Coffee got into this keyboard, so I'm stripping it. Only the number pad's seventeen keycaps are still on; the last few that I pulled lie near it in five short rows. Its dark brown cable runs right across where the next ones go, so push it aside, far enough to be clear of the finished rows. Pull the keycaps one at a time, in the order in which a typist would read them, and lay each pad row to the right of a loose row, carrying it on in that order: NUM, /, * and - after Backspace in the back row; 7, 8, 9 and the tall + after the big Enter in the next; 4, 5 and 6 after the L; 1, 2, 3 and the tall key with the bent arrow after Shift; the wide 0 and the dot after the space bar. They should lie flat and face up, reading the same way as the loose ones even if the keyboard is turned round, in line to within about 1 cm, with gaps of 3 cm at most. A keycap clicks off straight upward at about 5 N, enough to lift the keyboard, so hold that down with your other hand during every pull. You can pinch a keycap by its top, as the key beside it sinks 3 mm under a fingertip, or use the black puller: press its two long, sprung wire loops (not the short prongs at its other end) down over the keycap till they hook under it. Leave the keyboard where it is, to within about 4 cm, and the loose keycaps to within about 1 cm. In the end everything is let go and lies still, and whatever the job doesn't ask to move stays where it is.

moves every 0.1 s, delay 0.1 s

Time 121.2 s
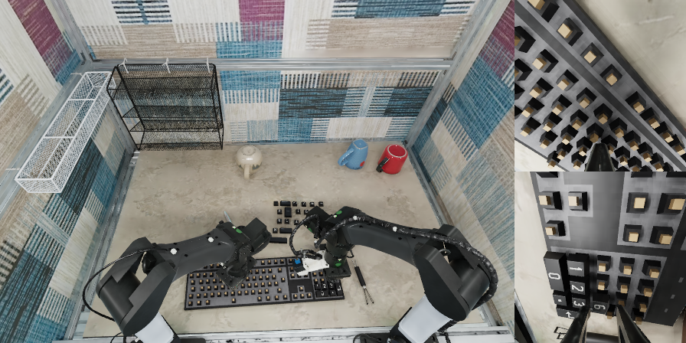C551 R550718324504598482494518598027 L483721323497600497566504575000

R500504497 L504516504
R500504497 L504516504
R500503497 L504516504
R499502499 L504516504
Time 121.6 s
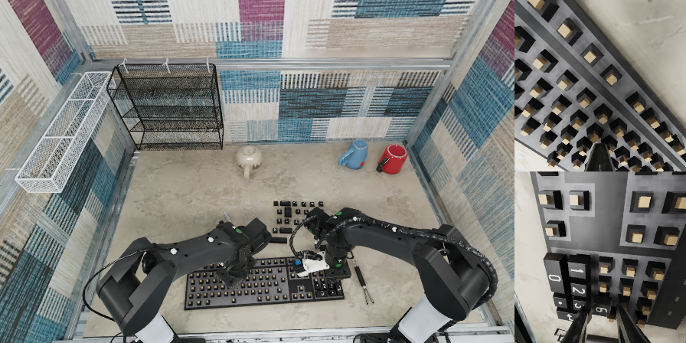C551 R550719324503598482494518598027 L483721323497600497566504575000

L504516504
L504516504
L504516504
L504516504
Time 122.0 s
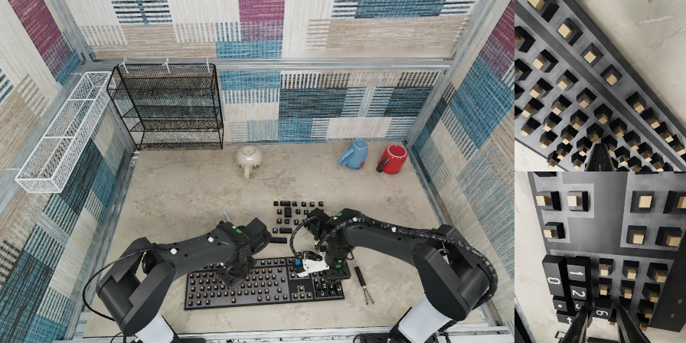C551 R550720324503598482495519598027 L483721323497600497566504575000

R500499500500500500473 L504516504
R500499500500500500473 L504516504
R500499500500499500485 L504516504
R500499500500499500485 L504516504
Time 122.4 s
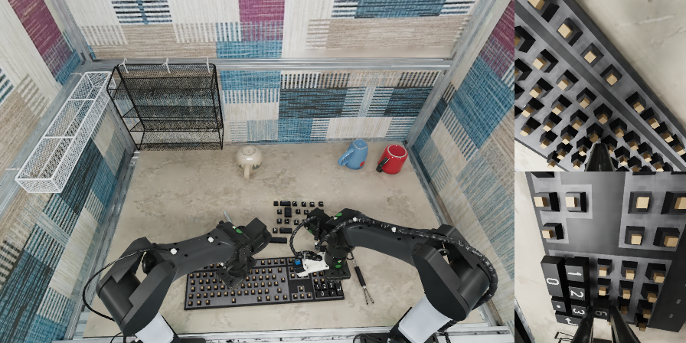C551 R550720324503598482495518598015 L483721323497600497566504575000

R500499500500499500485 L504516504
R500495501 L504517504
R500490502 L504517504
R500482502 L504517504
R500473502 L504517504
R500465502 L504517504
R500464501 L504517504
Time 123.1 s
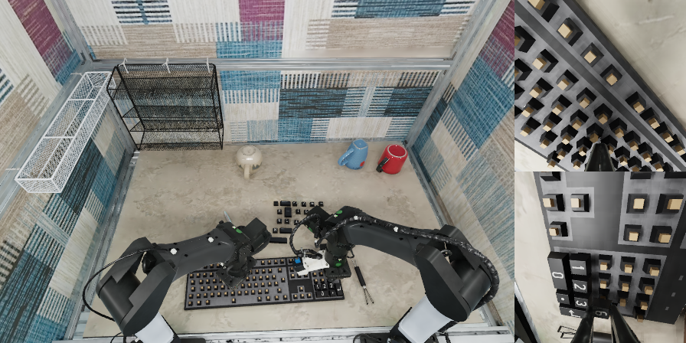C551 R550718324503598481496519598015 L483721323497600497566504575000

R502469499 L504517504
R503474497 L504518504
R503482505 L504518504
R501486513499501499490 L504518504
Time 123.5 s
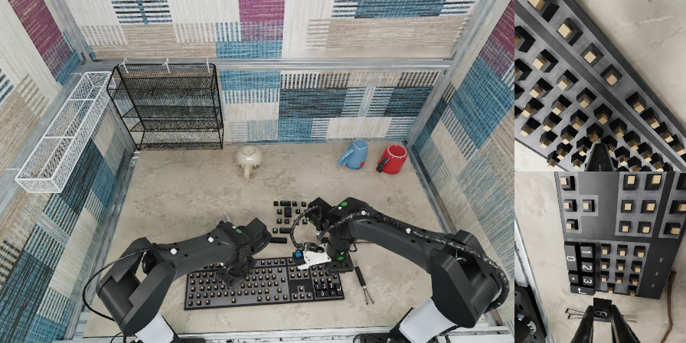C551 R549708325502598482495518598015 L483721323497600497566504575000

R498491534 L504518504
R497496551499502499490 L504518504
R497501563499502499490 L504518504
R497502565500501499490 L504517504
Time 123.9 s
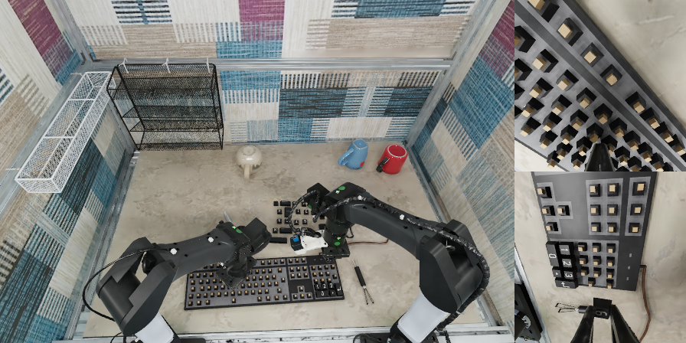C551 R547706336501598482499518598015 L483721323497600497566504575000

R498504564500500499490 L504517504
R498507563499500498490 L504517504
R500512562499500498490 L504517504
R501515561498500497490 L504517504
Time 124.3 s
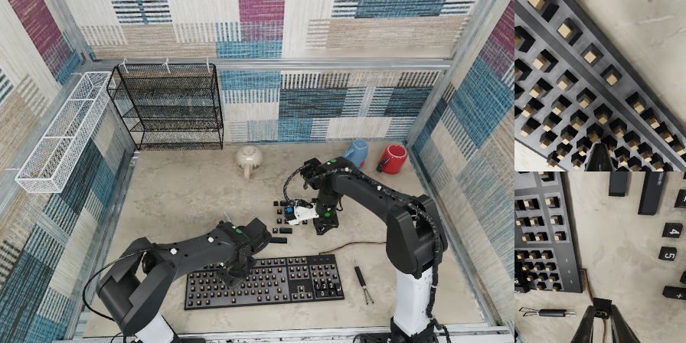C551 R544708358499599483503517598015 L483721323497600497566504575000

R504518546498500497490 L504517504
R505520532498499497490 L504517504
R508519511497498496490 L504517504
R506516504498498497490 L504517504
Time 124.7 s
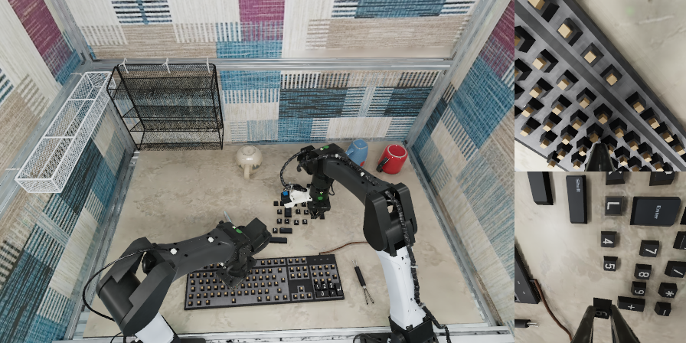C551 R543714373499598482506518598015 L483721323497600497566504575000

R506514503500498497490 L504517504
R506516503 L504517504
R505518502 L504516504
R504518502 L504516504
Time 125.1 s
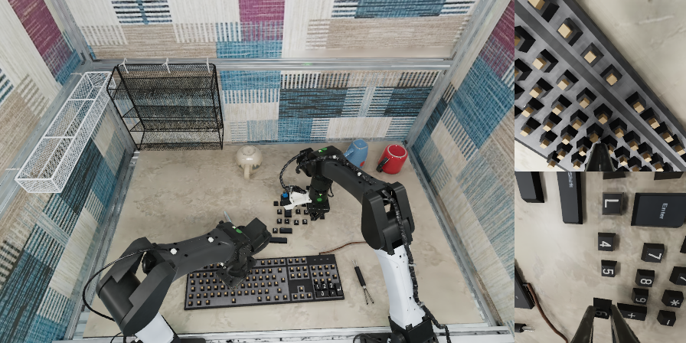C551 R543717373499598481506519598015 L483721323497600497566504575000

R503517503 L504516504
R504517502 L504516504
R504516502 L504516504
R504515502 L504516504
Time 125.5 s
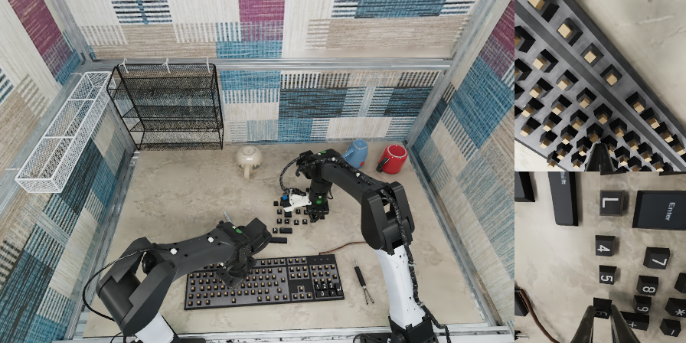C551 R543719373499598482505518598015 L483721323497600497566504575000

R504513502 L504516504
R505511502 L504515504
R505510501 L504515504
R505509501 L504515504
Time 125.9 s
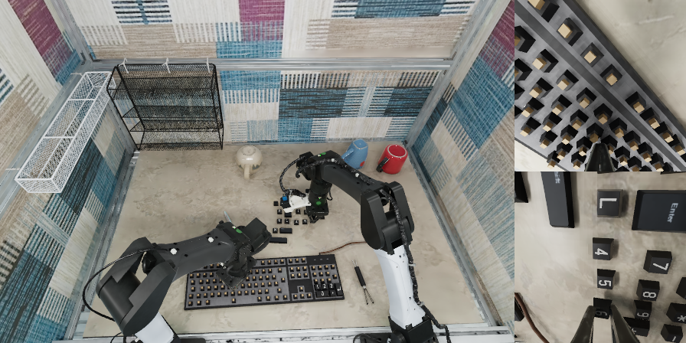C551 R543721373499598482505518598015 L483721323497600497566504575000

R505509501499499497490 L504515504
R505509500499499497490 L504515504
R504508500 L504515504
R503504501 L504515504
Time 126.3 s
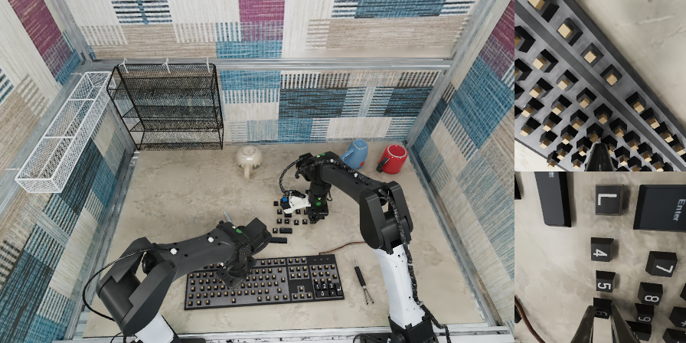C551 R544723373500598482506518598015 L483721323497600497566504575000

R502501501 L504515504
L504515504
L504515504
L504515504
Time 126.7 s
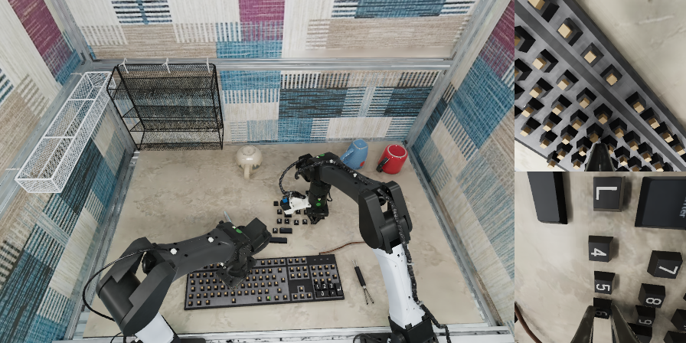C551 R544723374502598482505518598015 L483721323497600497566504575000

R500500500500500501514 L504514504
R500500500500500501507 L504514504
R500500500500500501505 L504515504
L504514504
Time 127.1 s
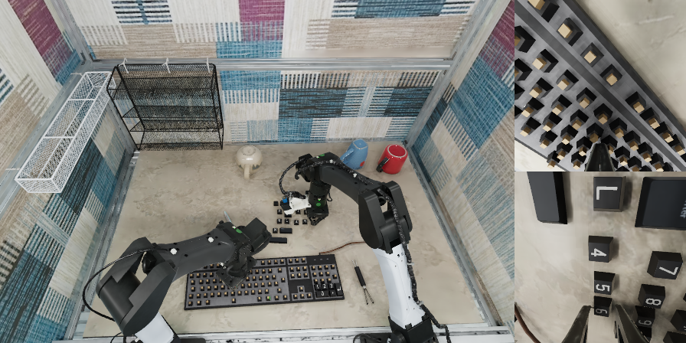C551 R544724374502598482505518598025 L483721323497600497566504575000

L504514504
L504514504
R499499499 L504514504
R499489501 L504514504
R499480503 L504514504
R498466495 L504514504
R497456487500499500500 L504514504
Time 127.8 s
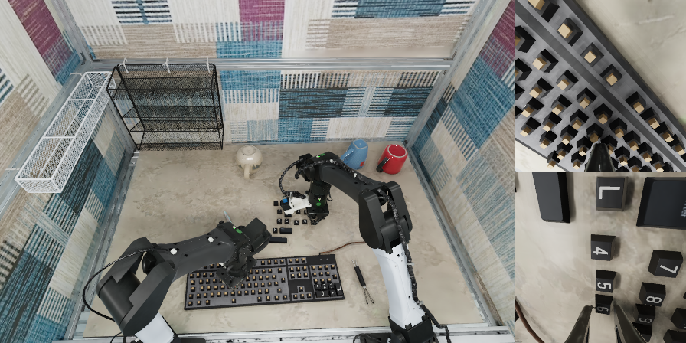C551 R544722374502598482504518598022 L483721323497600497566504575000

R497458460499498500505 L504515504
R496456441501498500505 L504515504
R493464425502497501500 L504515504
R488475427504498502500 L504515504
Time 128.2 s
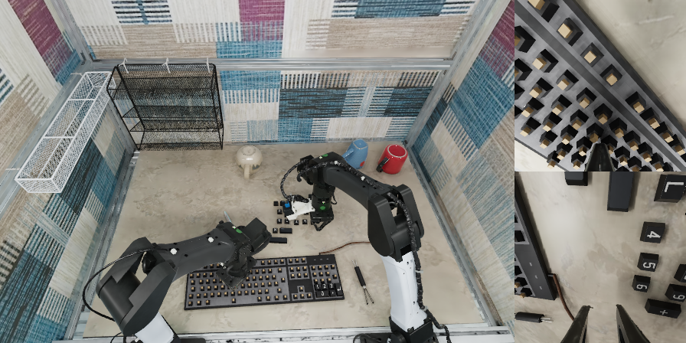C551 R545714360504597478501522598026 L483721323497600497566504575000

R488488432504499503500 L504515504
R488496435504500502500 L504515504
R488499436504501503500 L504515504
R486498436504501504500 L504515504
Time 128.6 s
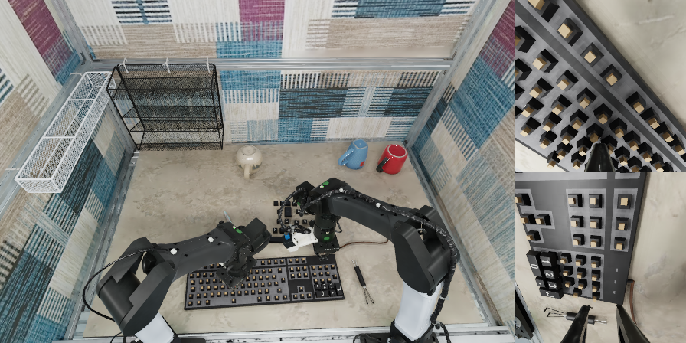C551 R544710338506597478495522597026 L483721323497600497566504575000

R488499451504503504500 L504515504
R489500467504504504500 L504515504
R491505487503505503500 L504515504
R492508496503505503500 L504515504
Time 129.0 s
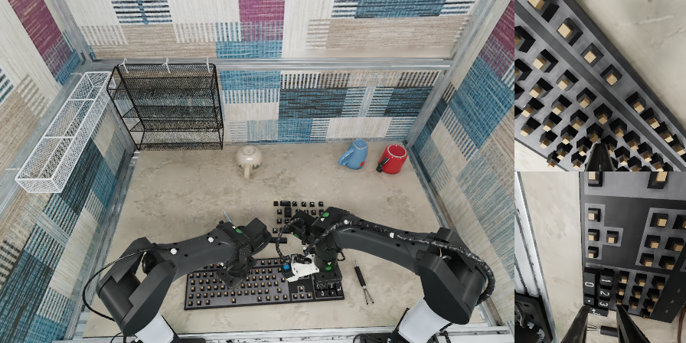C551 R542712318506598480492520598026 L483721323497600497566504575000

R493509501502504503500 L504515504
R494510501502503503500 L504515504
R494510502502502502500 L504515504
R494510502501502502500 L504515504
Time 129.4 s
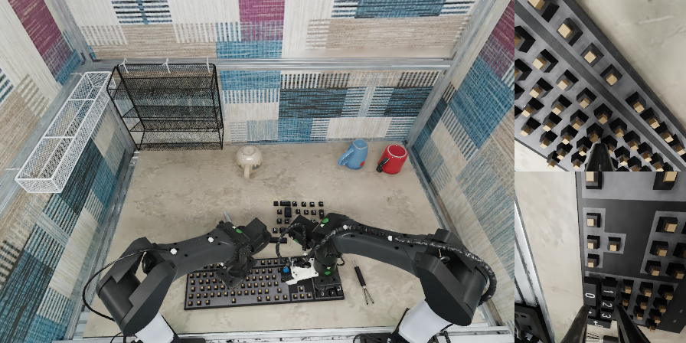C551 R542715317505598481493519598026 L483721323497600497566504575000

R494509502 L504516504
R495509502 L504516504
R496507502 L504516504
R497506502 L504516504
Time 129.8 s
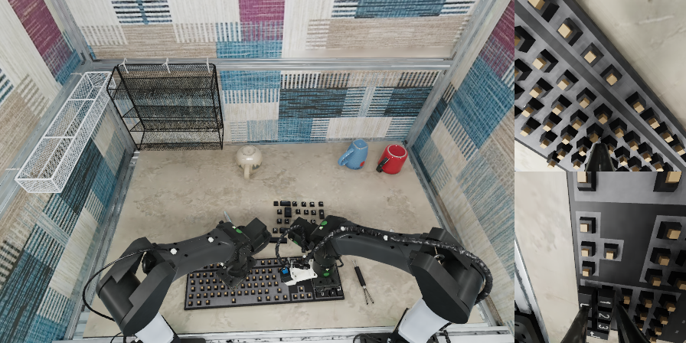C551 R541718318504598482493518598026 L483721323497600497566504575000

R497504502 L504516504
R497504501 L504516504
R497503501 L504516504
R498502500 L504516504
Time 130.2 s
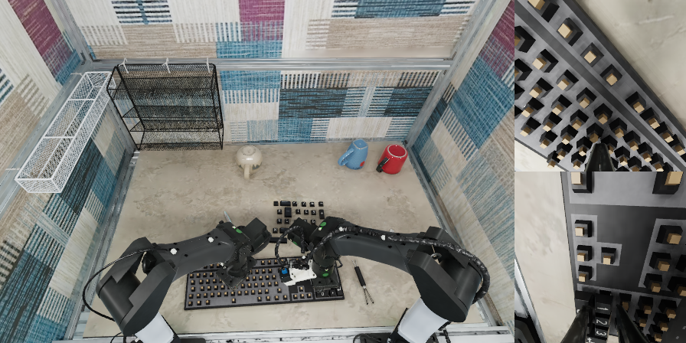C551 R541719318504598482493518598026 L483721323497600497566504575000

R498501500 L504516504
L504516504
L504516504
L504516504
L504516504
L504516504
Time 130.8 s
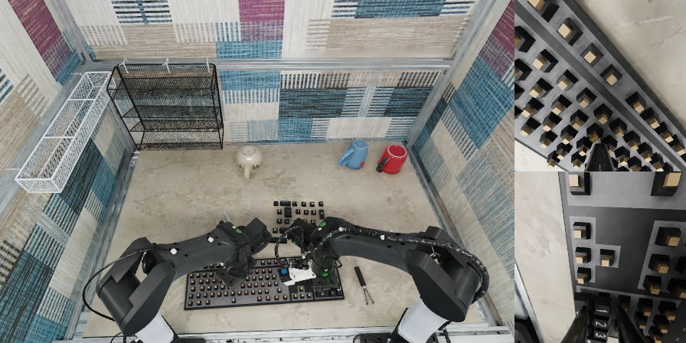C551 R540719318503598482494518598026 L483721323497600497566504575000

L504516504
L504516504
R500500501500500500474 L504516504
R500500501500500500474 L504516504
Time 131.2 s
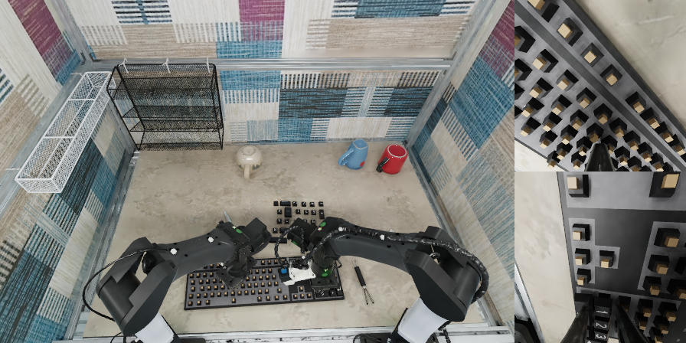C551 R540719318503598482495518598020 L483721323498600497566504575000

R501500500500500500486 L504516504
R500500500500500500486 L504516504
R500499500500500500486 L504516504
R500495501 L504517504
R500491502 L504517504
R500482501 L504517504
R500473501 L504517504
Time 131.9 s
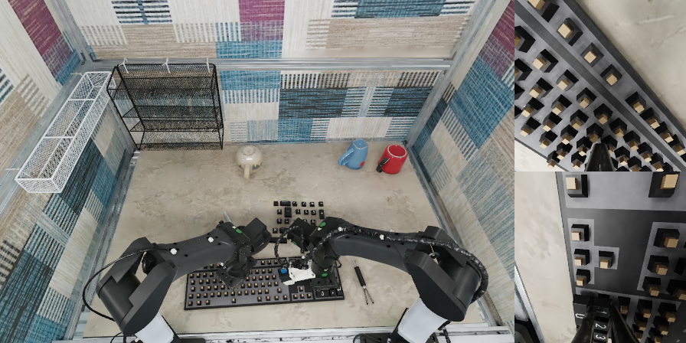C551 R540719318503598482495518598014 L483721322498600497566504575000

R500466501 L504518504
R500461500 L504518504
R501465499 L504518504
R502469498 L504518504
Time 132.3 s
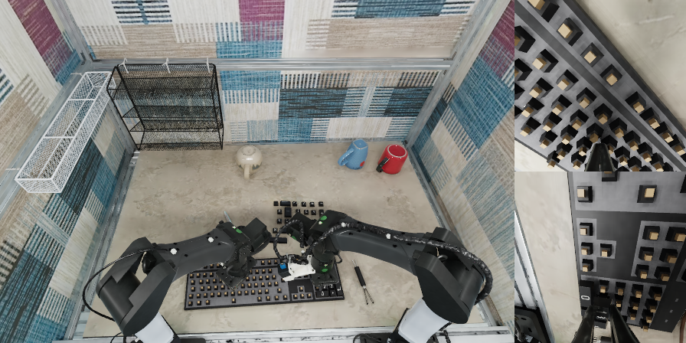C551 R539713319503598482495518598014 L483721323498600497566504575000

R502477505 L504518504
R500482512 L504518504
R495487532501502500490 L504518504
R493491548 L504518504
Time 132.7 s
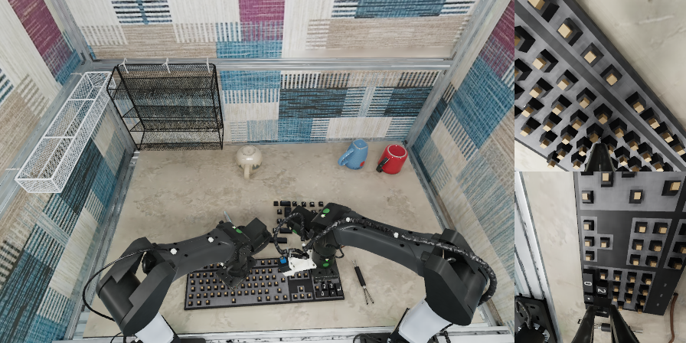C551 R539707321503598482496518598014 L483721323498600497566504575000

R491497559500502500490 L504517504
R492498561501501500490 L504517504
R493500560 L504517504
R492502559501499499490 L504517504
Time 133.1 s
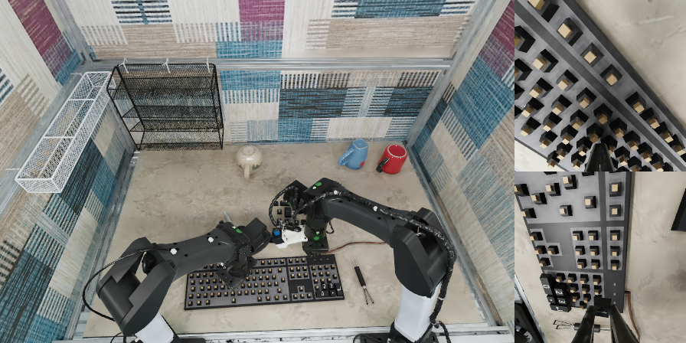C551 R535707340500598481503519598014 L483721323498600497566504575000

R493506559500499498490 L504517504
R495509558500500498490 L504517504
R499513544 L504517504
R502514530500499497490 L504517504
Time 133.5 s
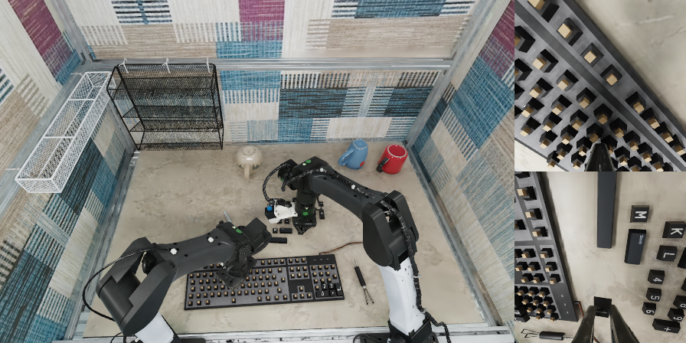C551 R530712360499598482506518598014 L483721323498600497566504575000

R505512512499497497490 L504517504
R504510506500497498490 L504517504
R504509503501497498490 L504516504
R503510503502497499490 L504516504
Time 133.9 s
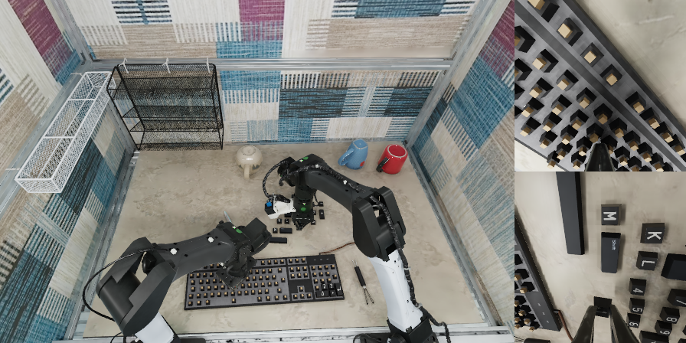C551 R531717365500598480507520598014 L483721323498600497566504575000

R503512502501497498490 L504516504
R502512502501498498490 L504516504
R501511503502498499490 L504516504
R501512502 L504516504
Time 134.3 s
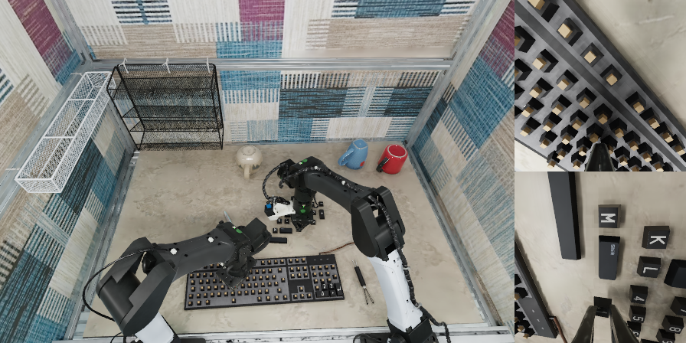C551 R531720365500598480506520598014 L483721323498600497566504575000

R502510501 L504516504
R501508502 L504515504
R501505502 L504515504
R501503502 L504515504
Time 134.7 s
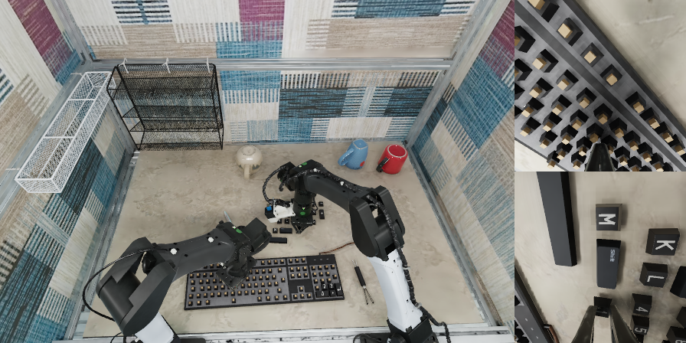C551 R531722365499598481506519598014 L483721323498600497566504575000

R501502502 L504515505
R502502501 L504515505
R502502501 L504515504
R502502500 L504515504
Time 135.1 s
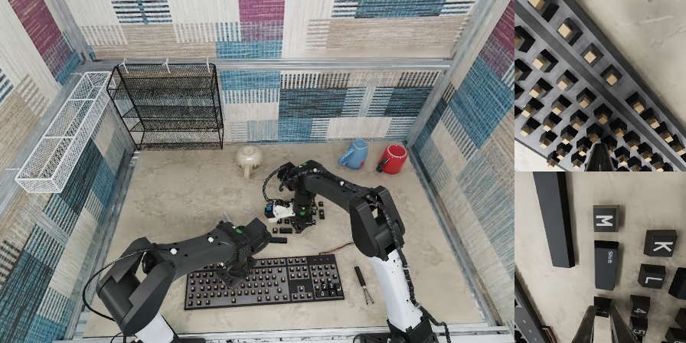C551 R531723365499598481506519598014 L483721323498600497566504575000

L504515504
L504515504
L504515504
L504515504
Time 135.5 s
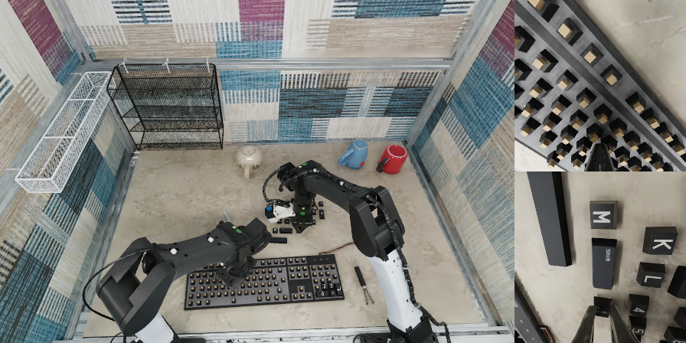C551 R531723365501598482506518598014 L483721323498600497566504575000

L504515504
L504515504
L504514504
L504514504
L504514504
R500500500500500500514 L504514504
R500499500500500500507 L504514504
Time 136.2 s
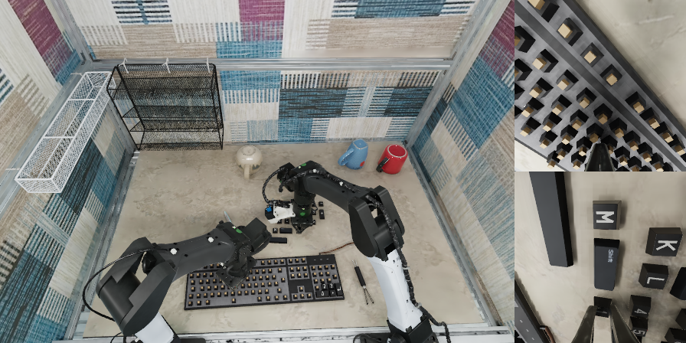C551 R531723365501598482505518598015 L483721323498600497566504575000

R500499500500500500506 L504514504
R500499500 L504514504
L504514504
L504514504
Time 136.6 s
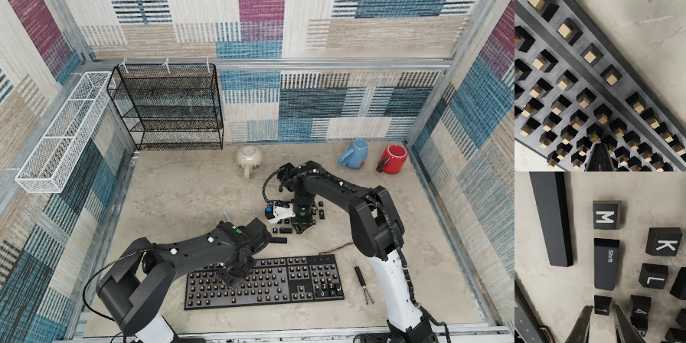C551 R531723365501598482505518598021 L483721323498600497566504575000

L504514504
R500490502 L504514504
R500481504 L504514504
R502467495 L504515504
R505457486500499500500 L504515504
R515459457499497499505 L504515504
R520458436501496500505 L504515504
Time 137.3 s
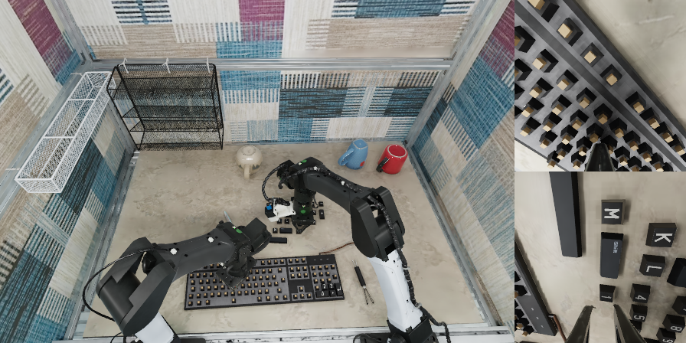C551 R532718363502598480505520598022 L483721323498600497566504575000

R524468422502496501500 L504515504
R520479426505496503500 L504515504
R519492431505498504500 L504515504
R518499433505499504500 L504515504
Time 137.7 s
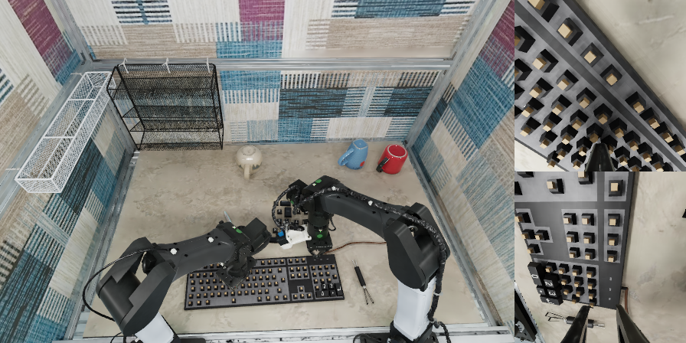C551 R541710336507597478497523597026 L483721323498600497566504575000

R511502451505501504500 L504515504
R504502468505502505500 L504515504
R497505489504504505500 L504515504
R495509497503504504500 L504515504
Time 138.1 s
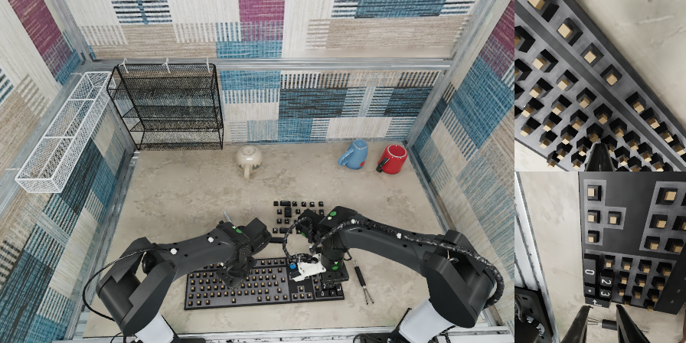C551 R547711318507598480492520598026 L483721323498600497566504575000

R494510502502504504500 L504515504
R494510503502503504500 L504515504
R495510503501503503500 L504515504
R495510502501503503500 L504515504
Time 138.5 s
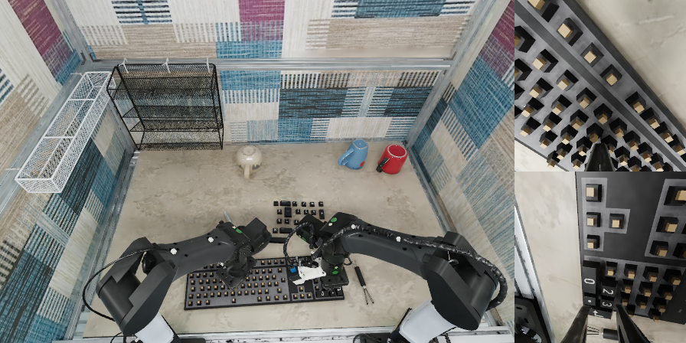C551 R546715318506598482493519598026 L483721323498600497566504575000

R495510502500503502500 L504516504
R496508502500503502500 L504516504
R496507503500503502500 L504516504
R497505502500503502500 L504516504
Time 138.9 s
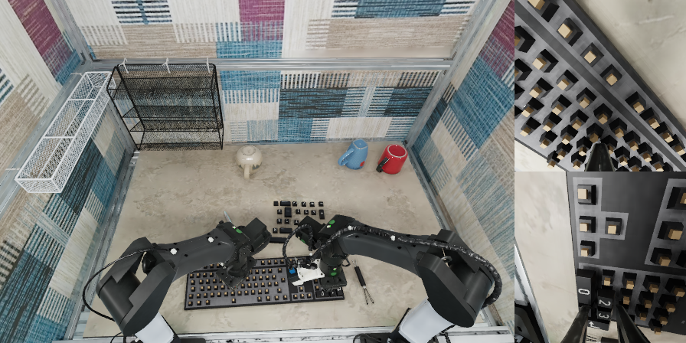C551 R546718318505598482493518598026 L483721323498600497566504575000

R497504502500503502500 L504516504
R497504502500503502500 L504516504
R498503501500503502500 L504516504
R498502501500503502500 L504516504
